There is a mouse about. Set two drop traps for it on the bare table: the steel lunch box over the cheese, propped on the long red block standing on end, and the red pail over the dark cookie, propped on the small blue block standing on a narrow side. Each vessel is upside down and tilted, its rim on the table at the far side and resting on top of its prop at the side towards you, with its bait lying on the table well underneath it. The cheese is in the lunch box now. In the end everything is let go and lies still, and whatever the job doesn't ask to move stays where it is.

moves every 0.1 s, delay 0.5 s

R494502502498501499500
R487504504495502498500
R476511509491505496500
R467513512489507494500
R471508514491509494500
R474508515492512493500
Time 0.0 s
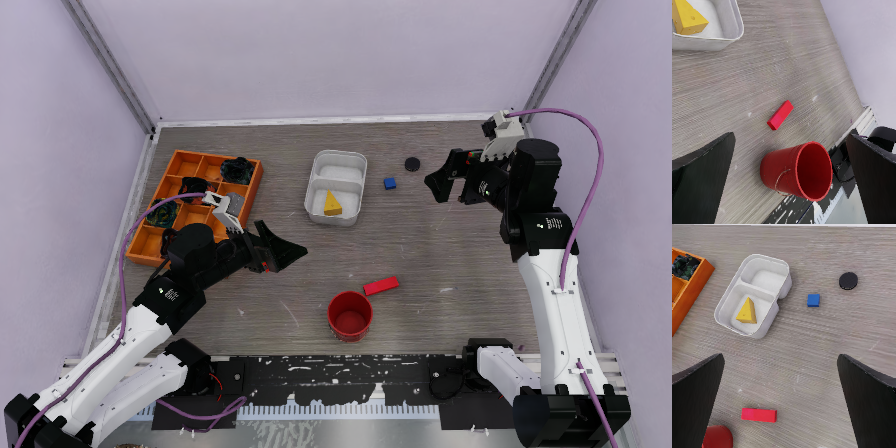C561 R551662369458536583590527534090 L471684342572530562563433460090

R477509516492514494500
R473511517492514493500
R482506514495511495500
R483508514495511496480
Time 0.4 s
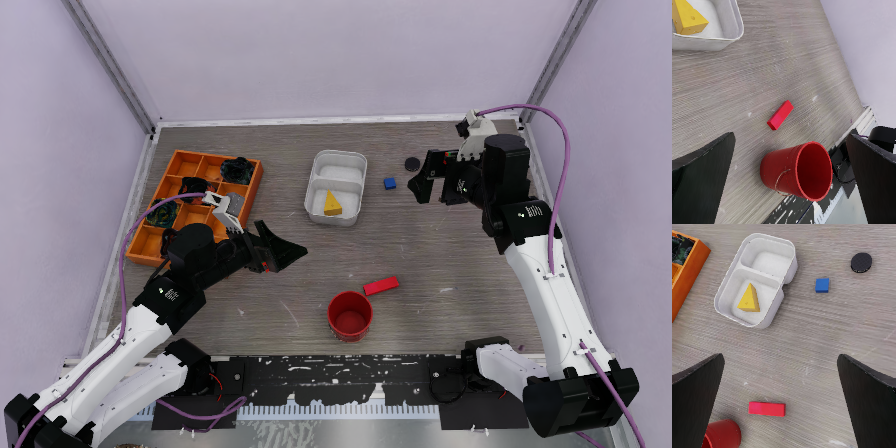C561 R542669371459547578591527532090 L471684342572530562563433460090

R481509513495511496480
R472511515495510496486
R476508512496508496500
R479512511496509496500
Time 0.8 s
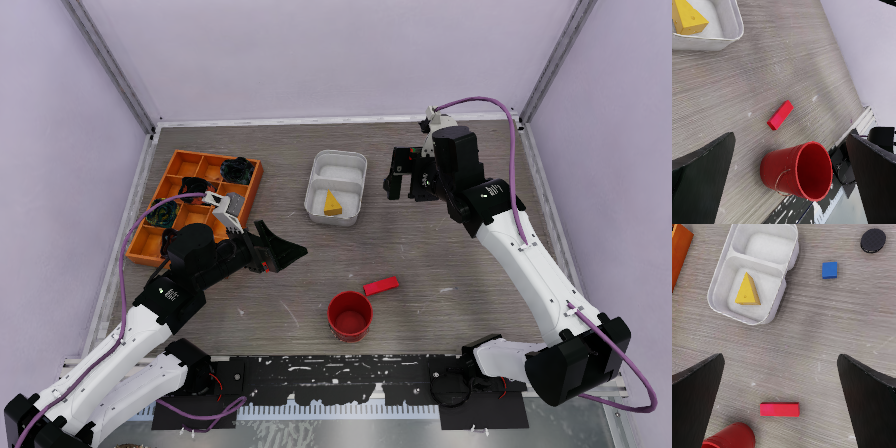C561 R531675374468559574595523523090 L471684342572530562563433460090

R479511512496510496500
R472513515495509496500
R477510512496507497500
R479515510495508496500
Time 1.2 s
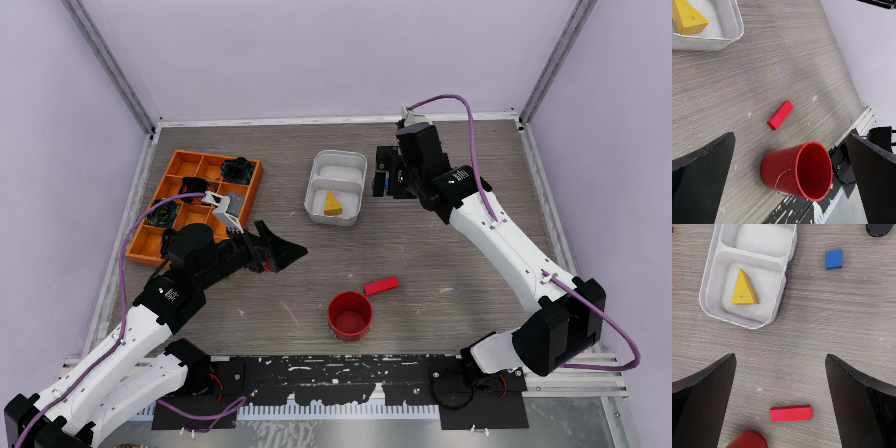C561 R522683378476567570597519515070 L471684342572530562563433460090

R479515509495508495500
R472516512495509495500
R477514509496507496500
R480519506495507495500
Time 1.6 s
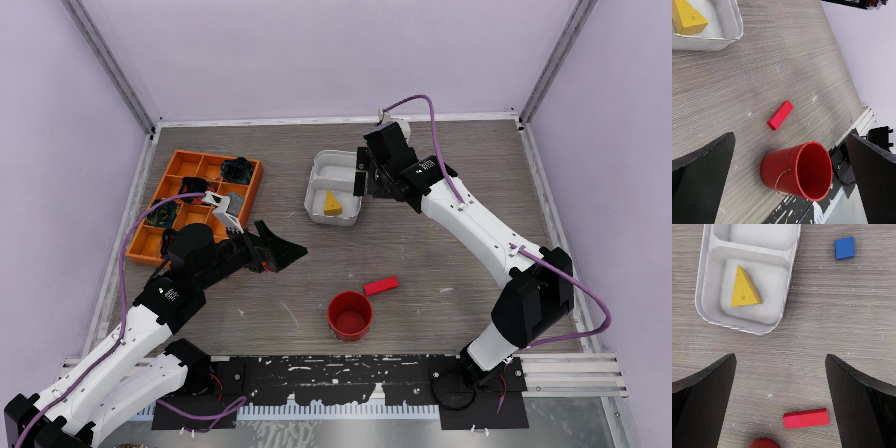C561 R516688381482572567598516509070 L471684342572530562563433460090

R481519507494508494500
R476518511495508494500
R480516507496506495500
R486519502495506494500
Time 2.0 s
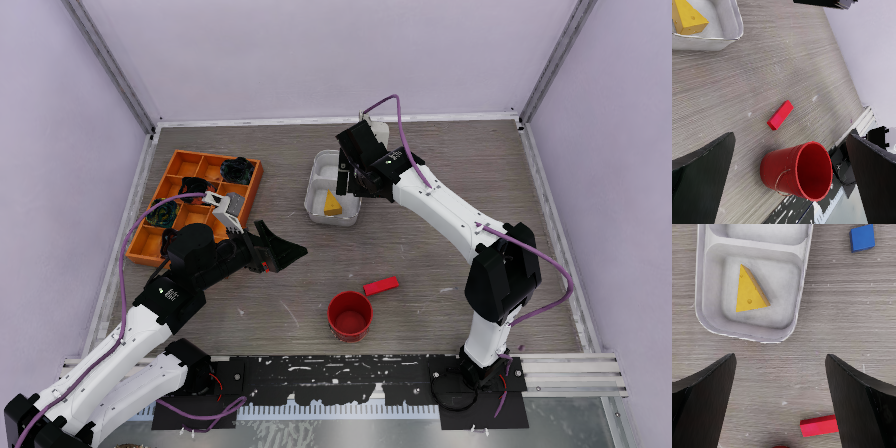C561 R508696384489578562599513502070 L471684342572530562563433460090

R490513500495506494500
R488507505497506495500
R489509503497505495500
R493510499497504495500
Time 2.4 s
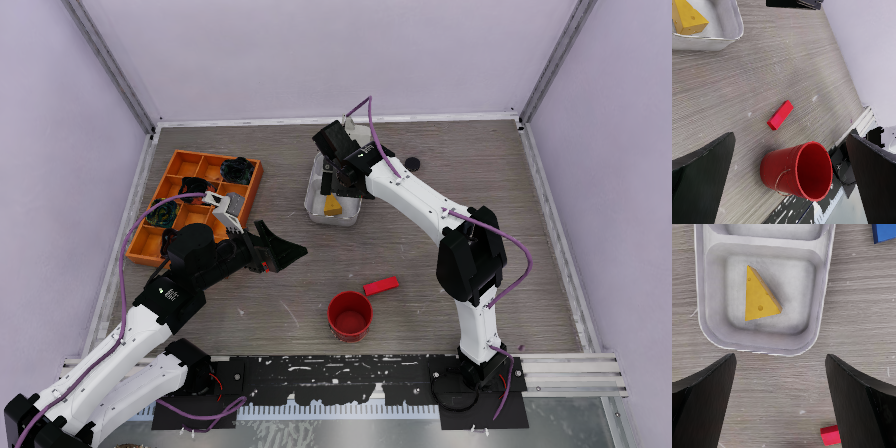C561 R499705388495583556600508496070 L471684342572530562563433460090

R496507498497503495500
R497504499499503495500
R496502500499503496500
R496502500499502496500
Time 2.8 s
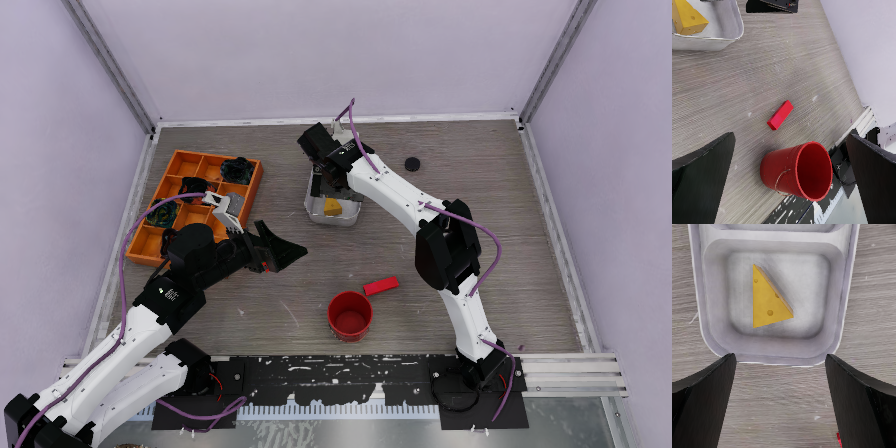C561 R495709389499586552600506492070 L471684342572530562563433460090

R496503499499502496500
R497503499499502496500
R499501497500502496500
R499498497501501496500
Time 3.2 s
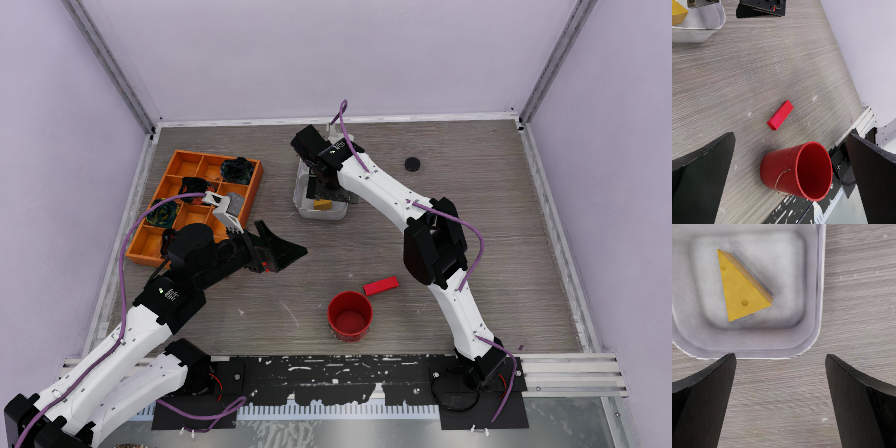C561 R493713390502588548599503490070 L471684342572530562563433460090

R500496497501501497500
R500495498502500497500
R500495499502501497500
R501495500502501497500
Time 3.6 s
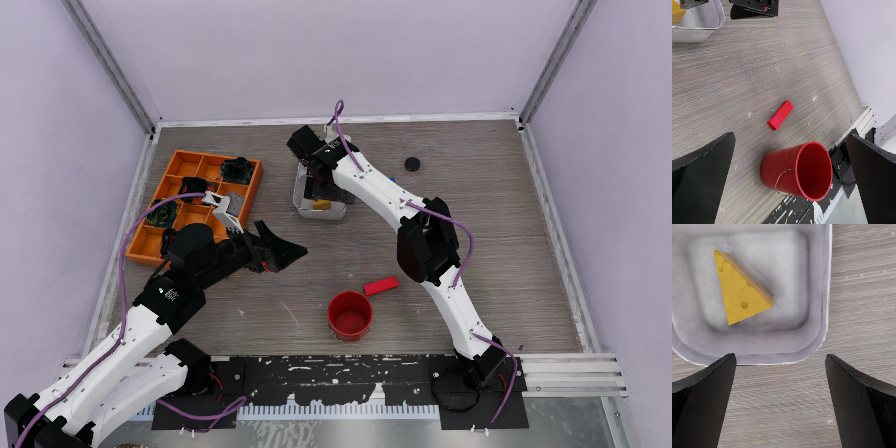C561 R492715390504589546599502488070 L471684342572530562563433460090

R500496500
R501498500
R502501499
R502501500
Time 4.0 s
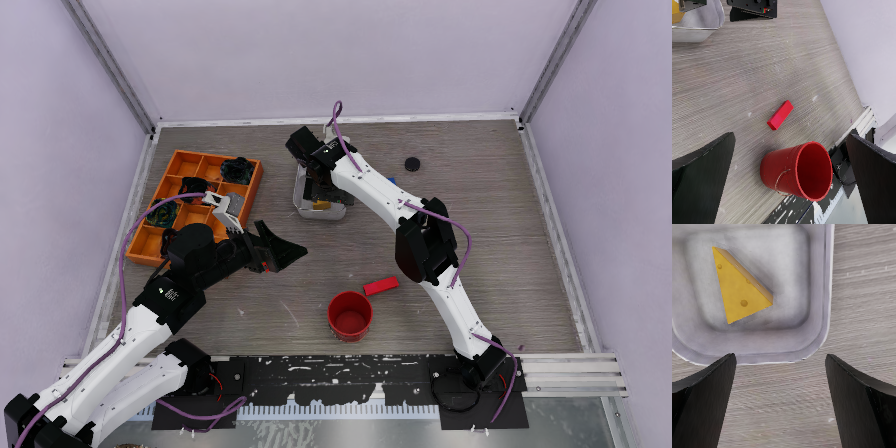C561 R492716390505589545599501488070 L471684342572530562563433460090

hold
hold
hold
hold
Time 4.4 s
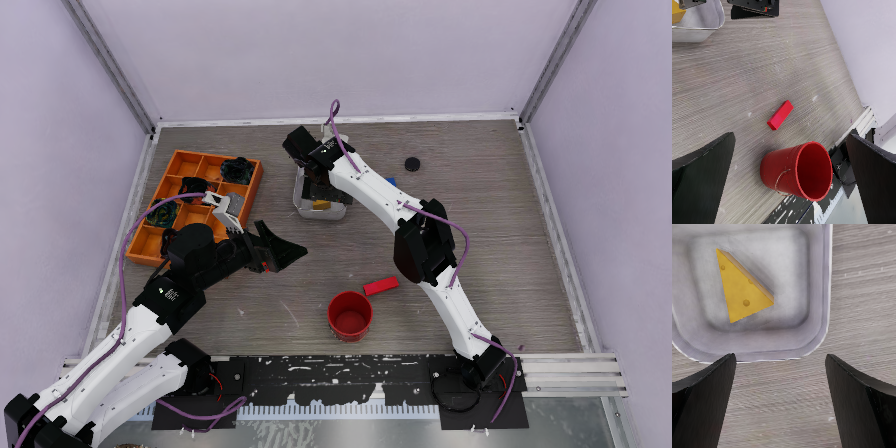C561 R491714390507588547599499487070 L471684342572530562563433460090

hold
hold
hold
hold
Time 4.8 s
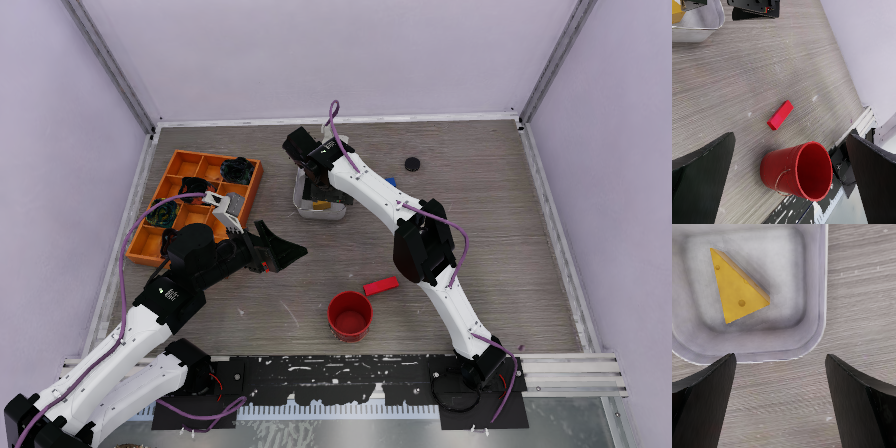C561 R492715390508588547599498487070 L471684342572530562563433460090

R497501502502499500500
R494501504505498500500
R487502508511496500500
R480504511516494499500
R479509514517493498500
R479505520519493500500
R486509523515495502500
R495512523511497501500
R498510521509499501500
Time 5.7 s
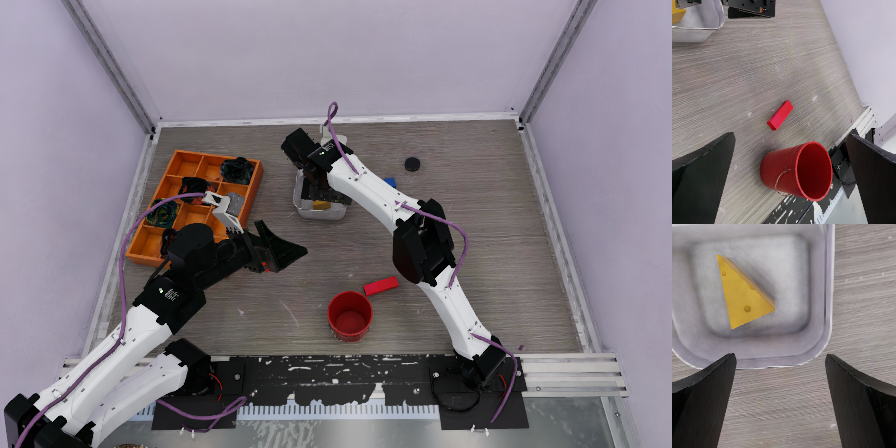C561 R490718390508586550599497488070 L471684342572530562563433460090

R501510519507499501500
R504512514504500500500
R506516511
R506516510
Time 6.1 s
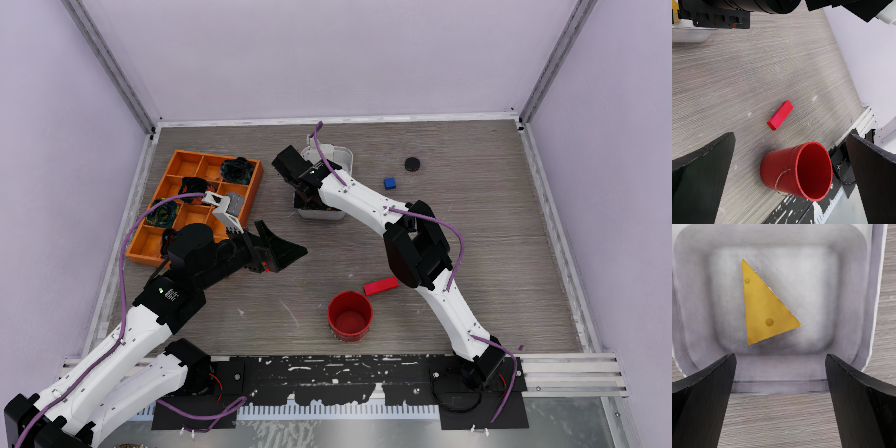C561 R485723393506580560600497493070 L471684342572530562563433460090

R508517510
R509518509
R509517508
R508516507
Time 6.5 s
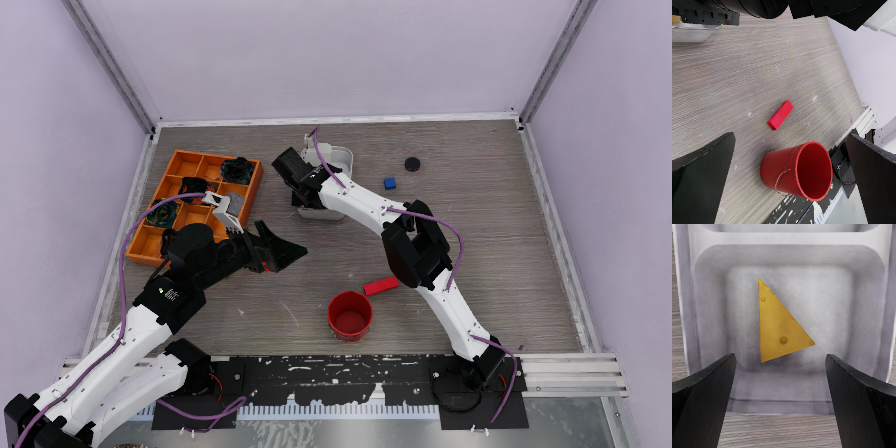C561 R483724396503577564600500494070 L471684342572530562563433460090

R507516507
R508513506
R508512505
R508511503
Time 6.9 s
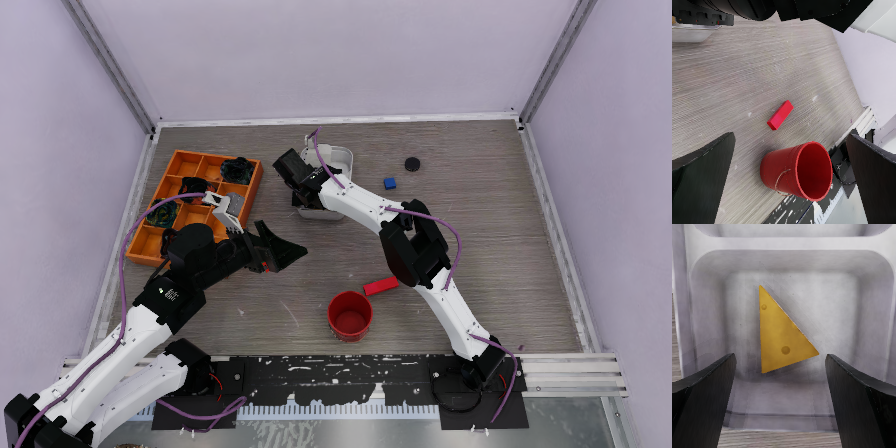C561 R483726398503576565600501494070 L471684342572530562563433460090

R508510503
R508510503
R508510502
R507509502
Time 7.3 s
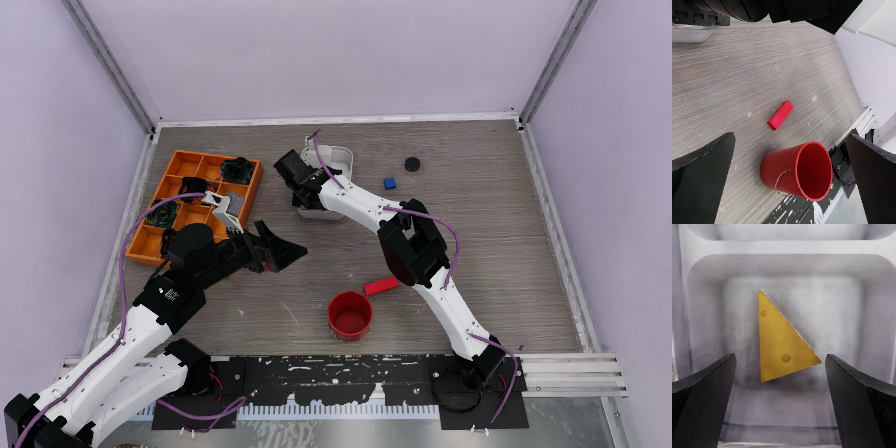C561 R483728399503576565600501494070 L471684342572530562563433460090

R504505501
R501502500500499499460
R500502499499499499460
R500501499500500500460
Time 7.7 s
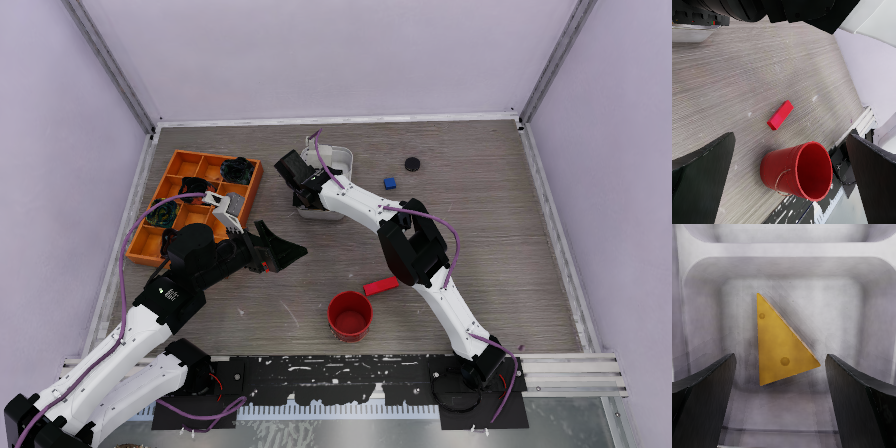C561 R484729399504576565600500494070 L471684342572530562563433460090

R500501499500500500460
R500501499500500500460
R500501499500500500460
hold
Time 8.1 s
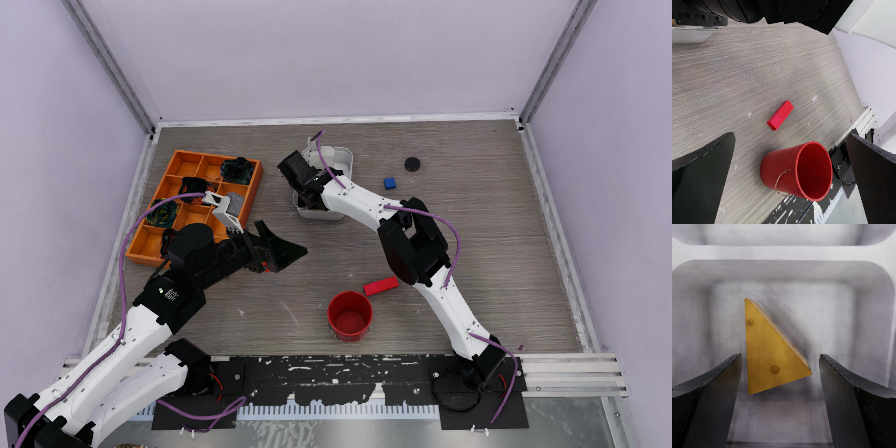C561 R485730400504576565600499495053 L471684342572530562563433460090

hold
hold
hold
hold
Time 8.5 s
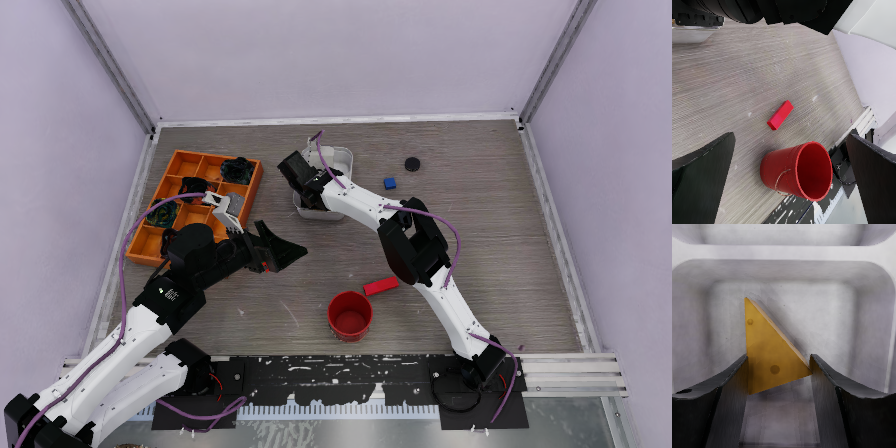C561 R485730400504576565600499495045 L471684342572530562563433460090

hold
hold
hold
hold
hold
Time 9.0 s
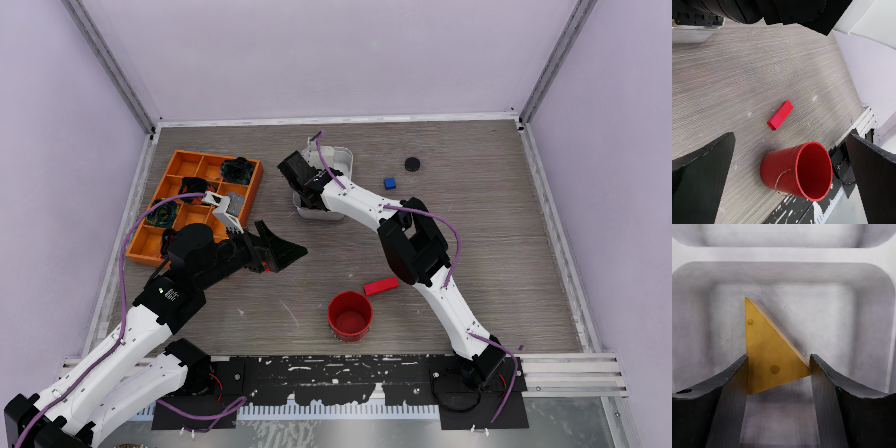C561 R485730400504575566600499495045 L471684342572530562563433460090

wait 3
R500493499
R500485499
R501471499
R501456498
R498456501
R498447504502498503490 L501499500500502503500
R502444503502496503490 L502498500500504505500
R511441502502489503490 L507496499501510511500
R518435503503483504490 L513491497502515515500
R527432504505477505490 L521495495502518519500
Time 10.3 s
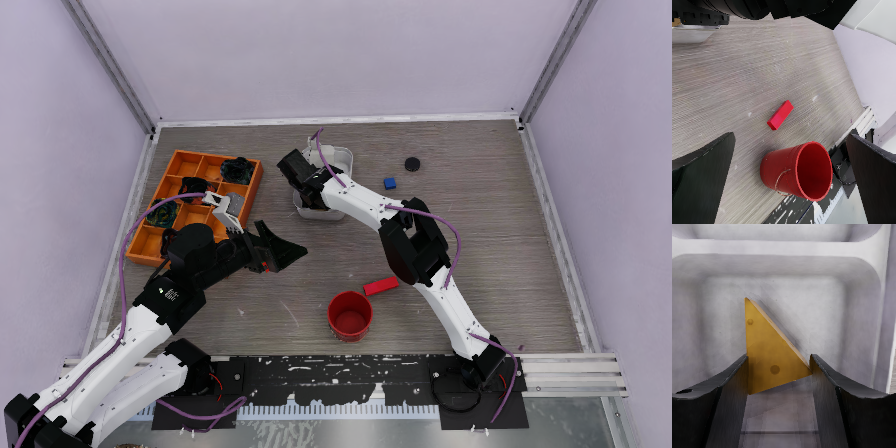C561 R486727399507577564600496495045 L471684342572530562563433460090

R529430507506474506490 L525501493502520521500
R527436509508471507490 L531511490501521523500
R523444509508469507490 L532514491502520523500
R523455506507468506490 L535516493503519522462
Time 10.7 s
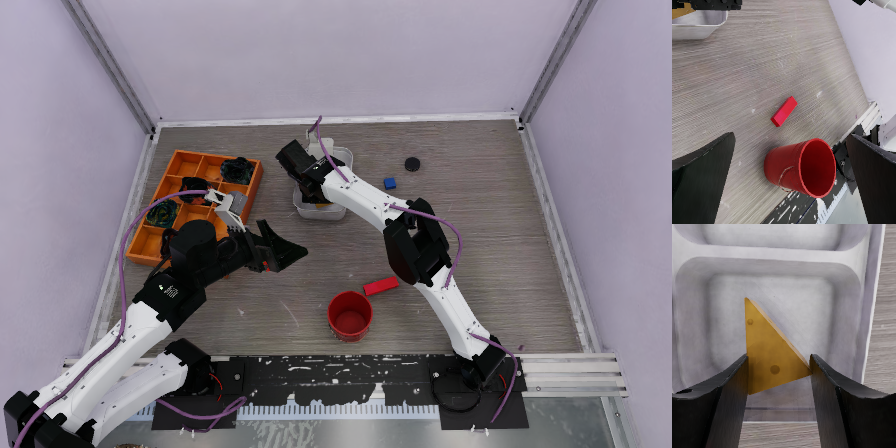C561 R488722398506579561600493499045 L471684343572535560565436459090

R523459506507467506490 L536518494503518522462
R512462507508474506490 L525513497503512517472
R511463507509474507490 L525513498503511516500
R512464507509474507490 L526514498504511516500
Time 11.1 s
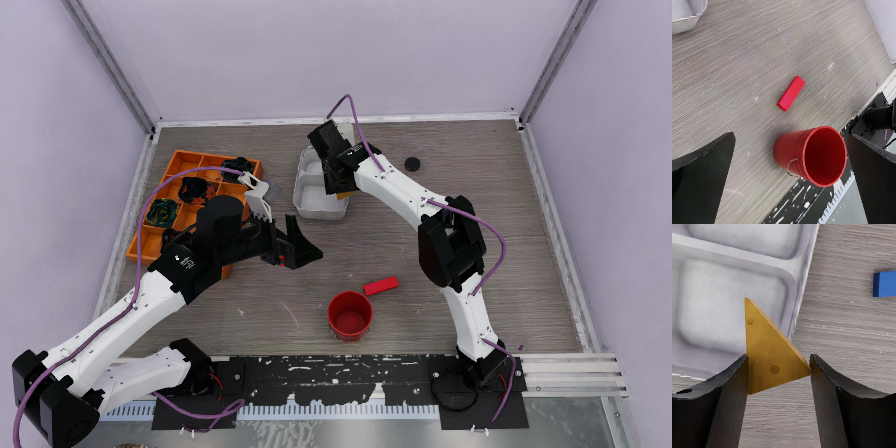C561 R501710398494581559598494518045 L481685342573550546568449447090

R510467505509476507490 L526510499504511513500
R515468505509476506490 L530515498503512514500
R519470506509475506490 L529518498502512516500
R513471505509476506490 L527513498503511514500
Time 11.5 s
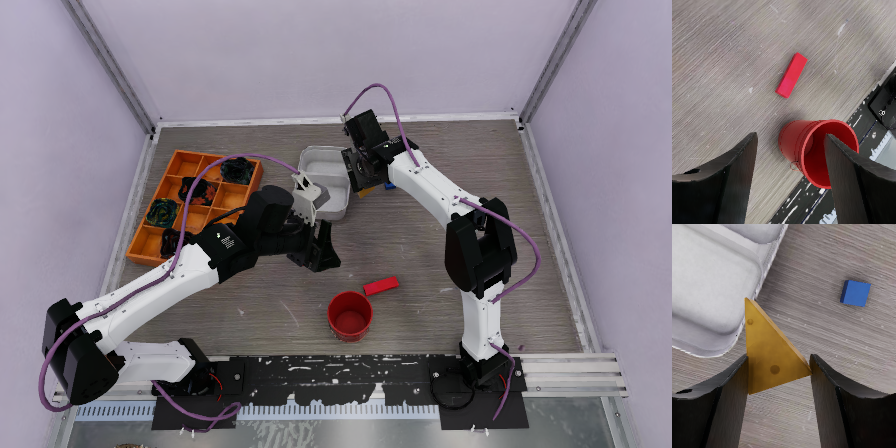C561 R513707398480582554592496540045 L492692340569564533566462436053

R517475504509475506490 L529516497502513515500
R519480501508473505490 L527519495502514517500
R514481499507476505490 L523514497502512514500
R518485500507474505490 L524519496502513516500
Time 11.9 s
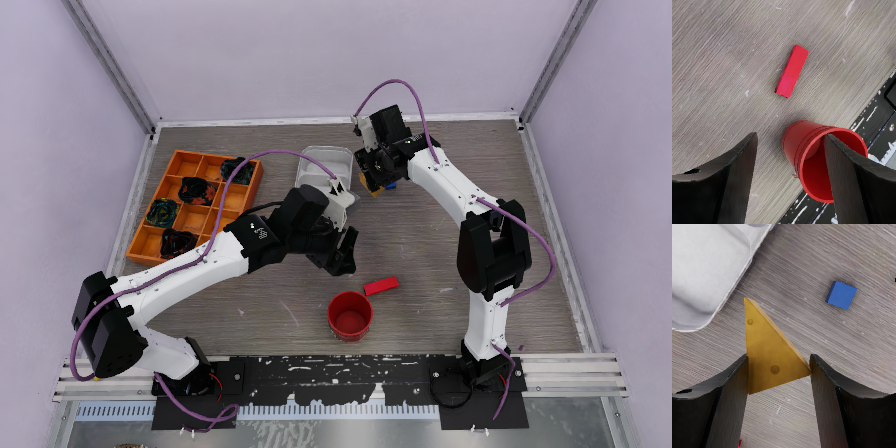C561 R520707398470582548583498556045 L501697340563573526563471428053

R520490499507472505490 L521522493501514519500
R513490498506476505490 L517514496502512515500
R516498498505474505490 L515517494501513517500
R516506499505472505490 L509519492501514519500
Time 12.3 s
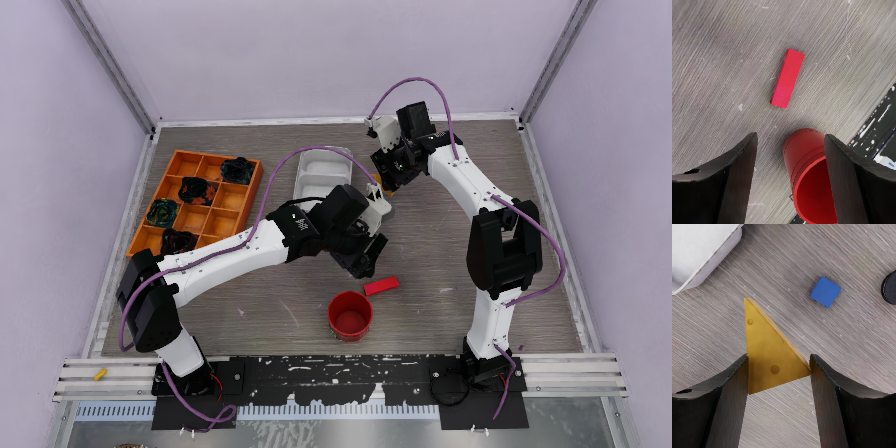C561 R528708399460581542572499569045 L512703340555581520557480420053

R510506499504476505490 L508512495501512516500
R512513500503475505490 L505515494501513517500
R513514501504475505490 L498516491500513519500
R509510502504476505490 L497511494500512517500
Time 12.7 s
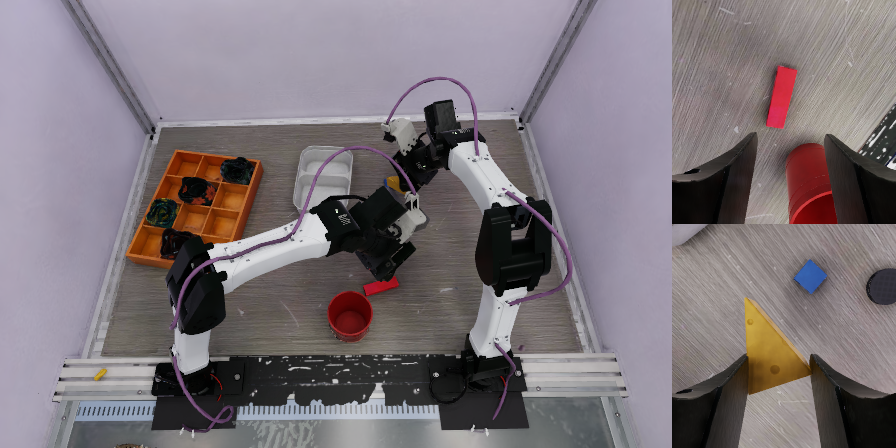C561 R538709399453580536559498581045 L521709339545588514549489414053

R509511504505478506490 L495509493500510515500
R505506506506480506490 L489507492499509513500
R502503507506482507490 L489503493499507511500
R501500508506484507490 L492501494500506508500
